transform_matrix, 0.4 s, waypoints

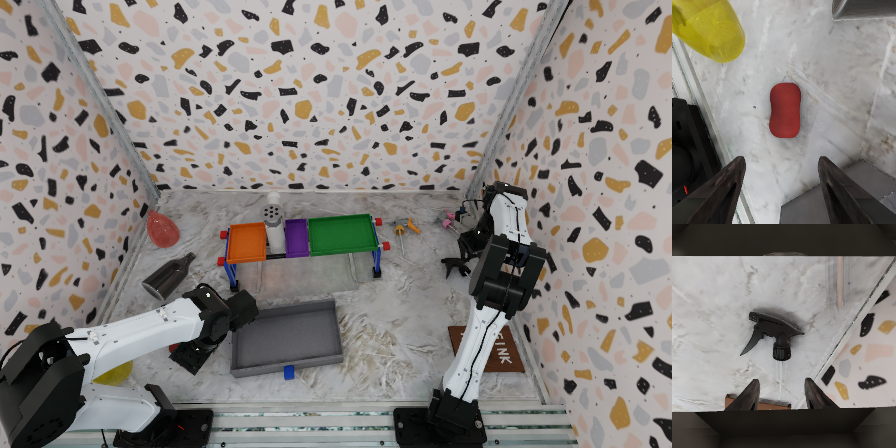R 407 -470 87, -2 0 -100, 30 -95 -1, 50. L 157 259 80, 14 47 -87, 90 -42 -9, 70. Camera -128 -58 873, 64 -2 -77, -1 -100 1
right matrix: 0.952 0.304 -0.020 0.407 0.304 -0.953 0.002 -0.470 -0.018 -0.008 -1.000 0.087; gripper: 0.050
left matrix: 0.410 0.901 0.139 0.157 0.771 -0.424 0.475 0.259 0.487 -0.087 -0.869 0.080; gripper: 0.070

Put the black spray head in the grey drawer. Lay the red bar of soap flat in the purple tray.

right matrix: 0.969 0.245 -0.020 0.407 0.245 -0.970 0.004 -0.471 -0.019 -0.009 -1.000 0.062
left matrix: 0.429 0.888 0.164 0.159 0.760 -0.453 0.465 0.265 0.487 -0.075 -0.870 0.055
